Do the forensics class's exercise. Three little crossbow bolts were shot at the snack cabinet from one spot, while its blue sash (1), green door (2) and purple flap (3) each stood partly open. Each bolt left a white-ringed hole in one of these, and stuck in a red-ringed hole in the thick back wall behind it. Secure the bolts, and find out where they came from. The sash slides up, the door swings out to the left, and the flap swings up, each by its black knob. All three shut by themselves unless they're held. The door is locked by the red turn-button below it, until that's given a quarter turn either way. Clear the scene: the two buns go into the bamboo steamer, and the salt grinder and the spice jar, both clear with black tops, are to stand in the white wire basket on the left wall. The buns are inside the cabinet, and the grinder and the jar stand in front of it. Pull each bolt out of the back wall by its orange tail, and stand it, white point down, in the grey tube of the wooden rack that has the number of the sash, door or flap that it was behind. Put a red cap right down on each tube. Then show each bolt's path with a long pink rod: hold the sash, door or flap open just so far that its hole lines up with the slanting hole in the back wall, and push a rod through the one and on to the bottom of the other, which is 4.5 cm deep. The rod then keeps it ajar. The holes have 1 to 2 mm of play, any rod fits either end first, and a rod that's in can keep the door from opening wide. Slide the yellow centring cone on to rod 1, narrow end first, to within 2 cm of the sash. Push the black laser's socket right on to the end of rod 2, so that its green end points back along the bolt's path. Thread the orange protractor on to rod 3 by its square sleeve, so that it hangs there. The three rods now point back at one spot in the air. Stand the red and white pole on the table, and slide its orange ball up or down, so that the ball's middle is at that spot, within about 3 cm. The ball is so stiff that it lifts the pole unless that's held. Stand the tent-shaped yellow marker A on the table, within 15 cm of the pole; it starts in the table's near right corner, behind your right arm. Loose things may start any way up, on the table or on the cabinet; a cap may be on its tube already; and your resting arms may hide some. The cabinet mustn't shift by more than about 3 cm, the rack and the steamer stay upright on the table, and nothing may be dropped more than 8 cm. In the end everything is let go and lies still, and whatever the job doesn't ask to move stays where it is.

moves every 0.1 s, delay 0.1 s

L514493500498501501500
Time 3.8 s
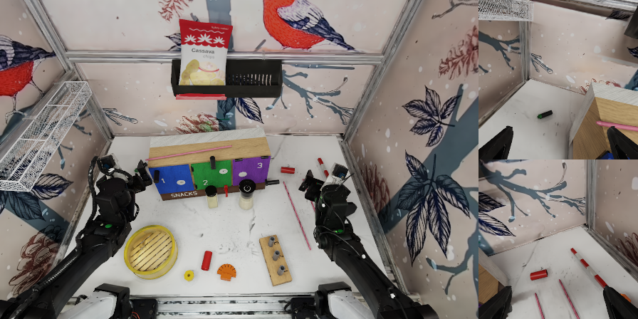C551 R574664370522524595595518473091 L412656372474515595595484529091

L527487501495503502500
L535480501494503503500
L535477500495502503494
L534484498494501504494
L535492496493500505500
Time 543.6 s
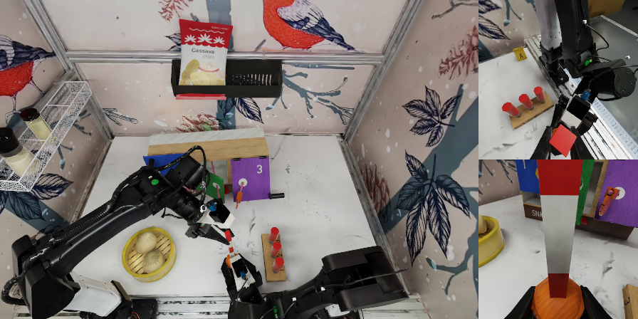C551 R499692312459523588590494544042 L498650309576551459451503413016

R488452498501499505490 L496510501500499505490
R490452499501499504490 L495507500500499504490
R491452499501499504490 L496505500500499504490
R492452499501499503490 L496504500500499503490
R493452499501499503490 L496504500500499503490
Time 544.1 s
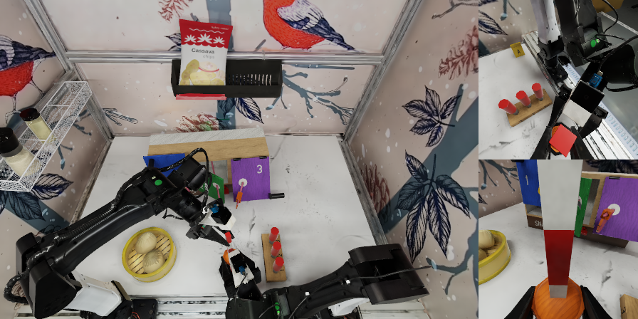C551 R497681312458522588590497544042 L498653309574553459451501413016

R494453500 L497503501
R496453500 L498502501
R496462500 L498502501
R497470500 L499501501
R498477500
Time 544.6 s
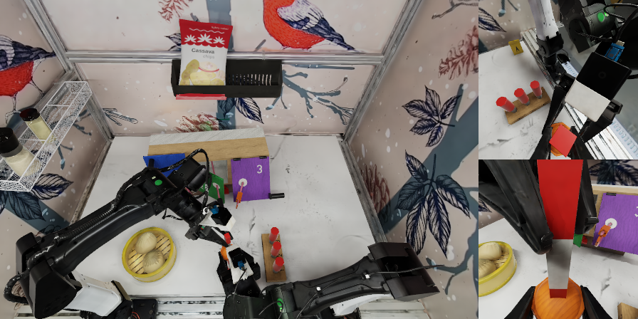C551 R496672312458522588590498544042 L497653309574554459451500413016

R498478500
R498478500
R498478500
R498480500
R498484500
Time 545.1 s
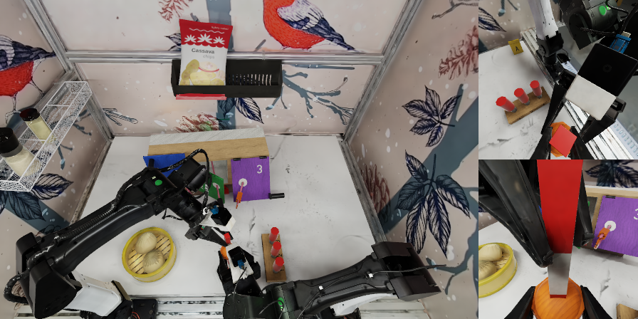C551 R496670312458522588590498544042 L497654309573554459451500413016

R499491500
R499495500
R499498500
hold
hold
hold
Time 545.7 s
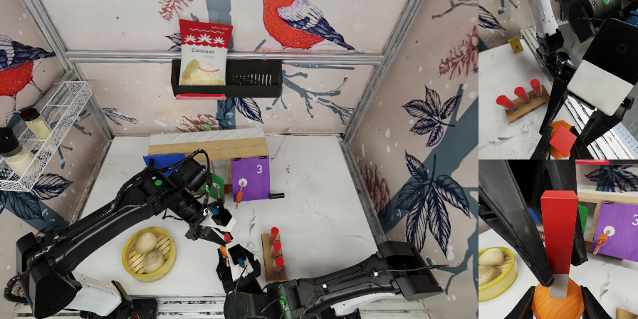C551 R495667312457521588590499544042 L497654309573555460451500413016

hold
hold
R500500500500500500530 L501498499500500499530
R500500499500500500530 L501498499500500499530
R500500500500500501527 L501498500500500499524
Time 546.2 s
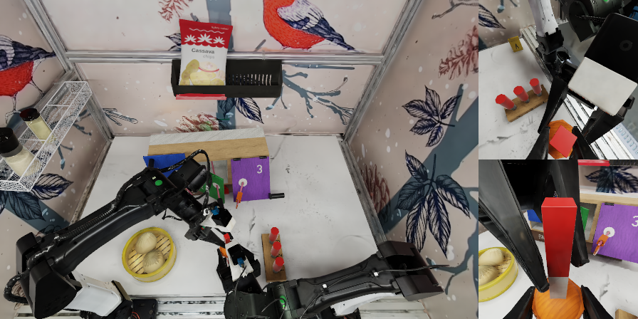C551 R495666312457520588590498544057 L497655309572556459452498412032

R500504499 L503494502502500497500
R500507499 L504494503502500496500
R500508499 L504494503503501496500
R500508499 L503494503503501496500
R500508499 L503494501502501497500
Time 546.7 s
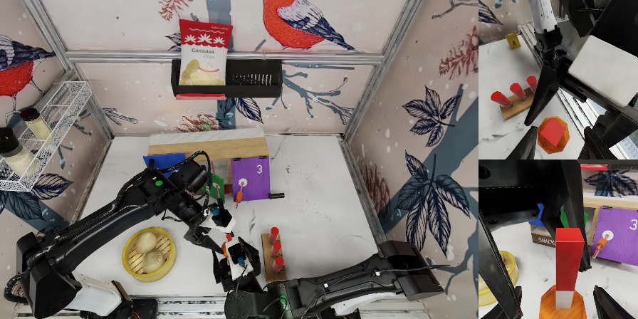C551 R495664312457519588590499544071 L496655309572556459452497412045

R500508499 L502495501502501497500
R500507499 L502495500
R500506499 L501495500
R502502493 L492489504
R505500487 L483484508
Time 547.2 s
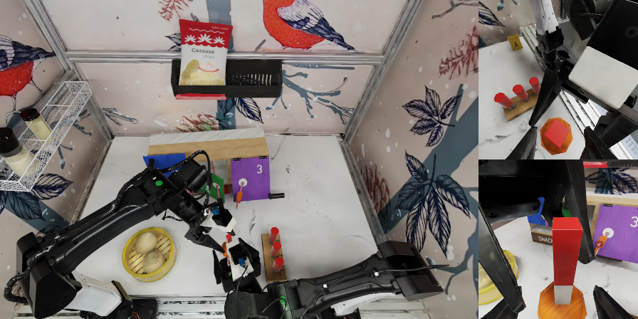C551 R495666312457519588590500544071 L497655309572556460452499412045

R509497482 L474479512
R512492483 L469482511498501501500
R517490480499504500500 L465491512496496504500
R522492478498505498500 L462500514494491505500
R522496485499505497500 L470505509494492505500
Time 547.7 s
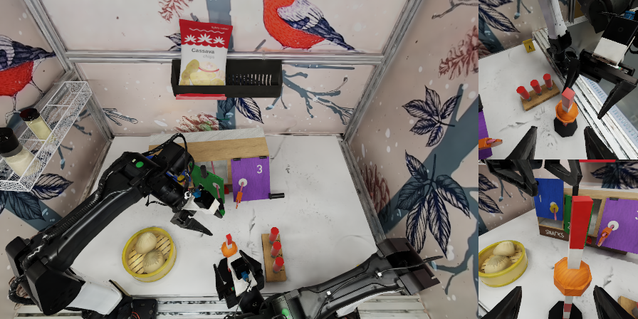C551 R496666302453523585588501548071 L487646318577555467457505410045

R529508495495506492495 L470505510495489504500
R534516501490506490495 L467505511496486504500
R526512502491505491500 L473506508496488503500
R526513503487505490500 L471508510496486504500
R528513504484506488500 L469510513495484505500
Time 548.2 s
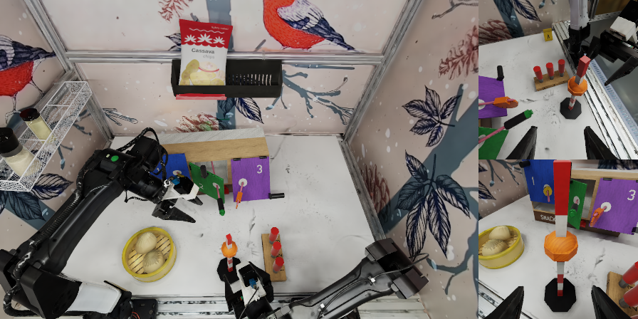C551 R503671298459535584590501544067 L476645326581556481474504404045

R523509504487505490500 L474511511495487505500
R528504508485507489492 L471511513495485505500
R534501514484509488492 L469513514494483506500
R529498512487508490495 L474513511494485505500
R535497514486508489495 L471512512494484505500
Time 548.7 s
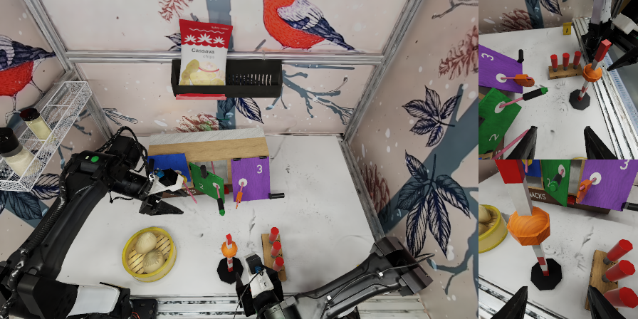C551 R511675300469554578593499537059 L465645333582557497494504400045

R540497516485508487500 L469512514494483505500
R535497515488507488500 L473512512494485505500
R538495514487505488495 L483512505494491505500
R540495514486504487495 L494511499495496504500
R539495514487505488500 L497511497495498503500
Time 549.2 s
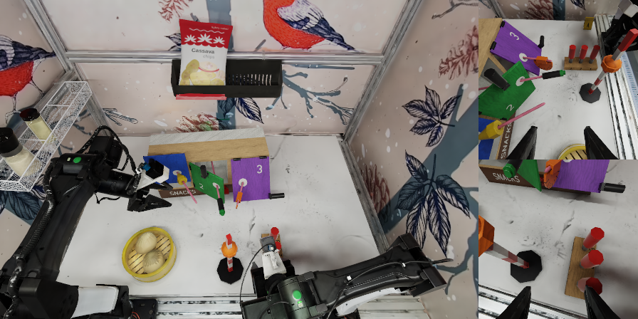C551 R523675305483569570597498526051 L456646338581558510510503401045

R542494513486503488495 L497510497495498503500
R544496511485501488495 L497510497495498503500
R547496511484501488500 L497508498496498502500
R548496508484499489494 L498506498497499502500
R547497504484497490494 L499503498
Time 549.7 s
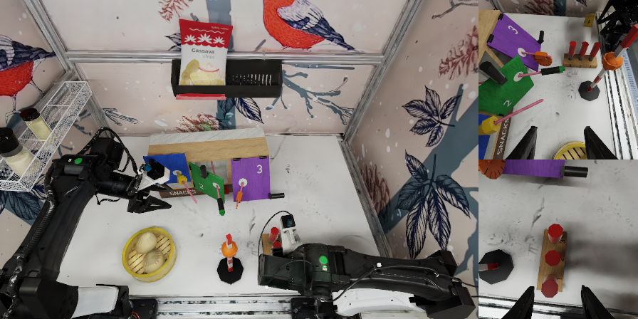C551 R539674313497581558599494513044 L456648338579560509511500401045

R547499502484495490500
R533499498487493492500
R531499497487491493495
R532499497487491495500
R541498500487494496500
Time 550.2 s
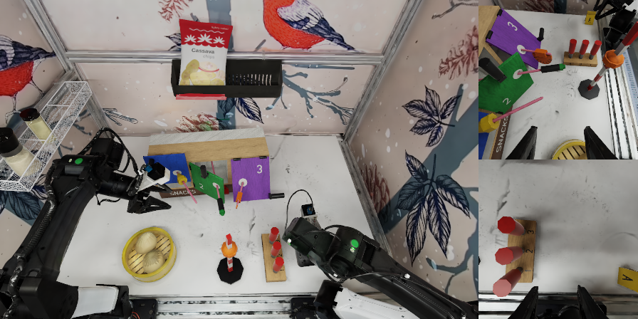C551 R556675315507590544599488508037 L455649338579561509512499401045

R527497498490490498500
R523498498491487499500
R524499499492487501500
R534499501492491501500
R521498502495488502500
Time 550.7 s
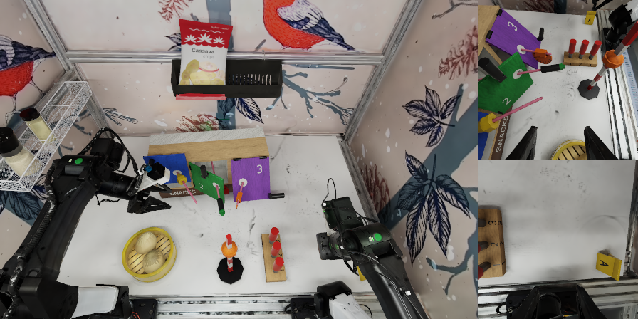C551 R573676315513595529599486502035 L455649338579561509512499401045

R519499503496486503500
R522500503497487504500
R534500501498493503500
R523498503500491502500
R522499501501490503500
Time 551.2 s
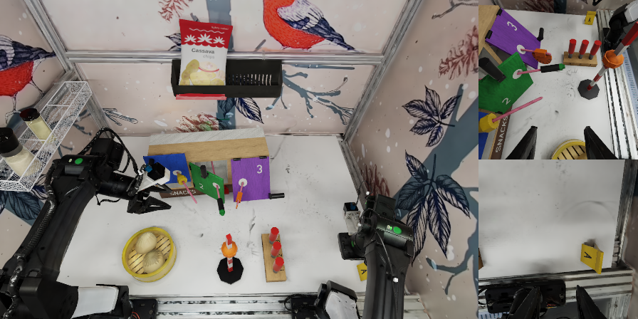C551 R588680313511598518599489499035 L455649338579561509512499401045

R525499498502491504500
R534501492501496505500
R524499497502494503500
R523500497503493503500
R525501495504494503500
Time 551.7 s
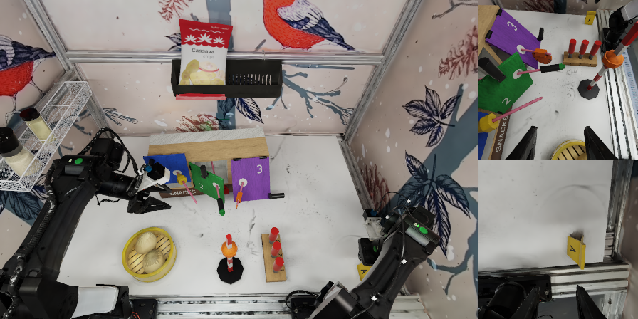C551 R599683309505599514600495498035 L455649337579561509512499401045

R531502490503498504500
R525500494504496503500
R515505501504494501500
R508508505505494500500
R503511505505495500500
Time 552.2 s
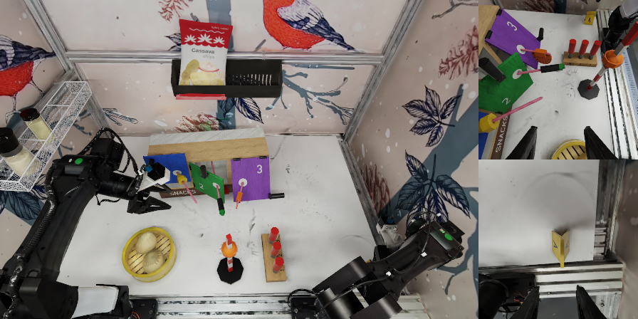C551 R609687306502599513600498497035 L455649337579561509512499401045

R501514503504497502500
R500512503503498502500
R500509504503498502500
R500508504503498502500
R499508503503499502500
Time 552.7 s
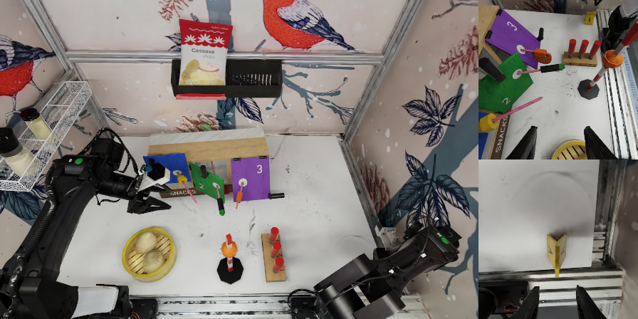C551 R611692306503599514600497498035 L455649337579561509512499401045

R498508503503499503500
R498507502503499503500
R498504502503499503500
R497502502503499503500
R496500502503498502500
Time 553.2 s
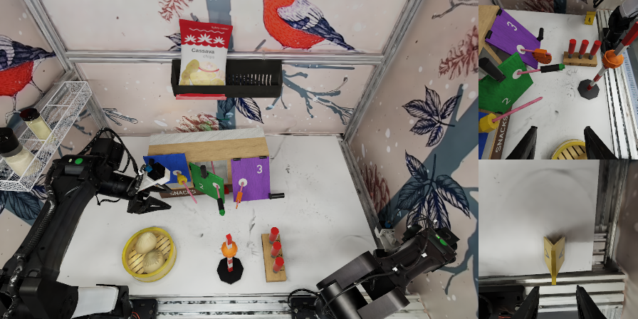C551 R612695306503599514600497498035 L455649337579561509512499401045

R495500502503498503500
R494500502503498503500
R494499502503498503500
R494500501502499503500
R495500500
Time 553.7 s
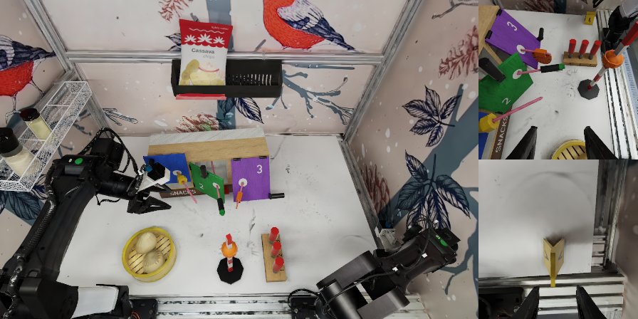C551 R612695307503599516600498499035 L455649337579561509512499401045

R495500499
R496500499
R497500499
hold
hold
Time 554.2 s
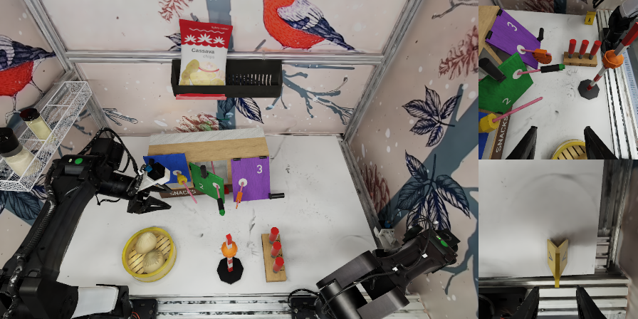C551 R611695307500599517600500499035 L455649338579561509512499401045

hold
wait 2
R501507501
R501513502
R502512503
R505511505
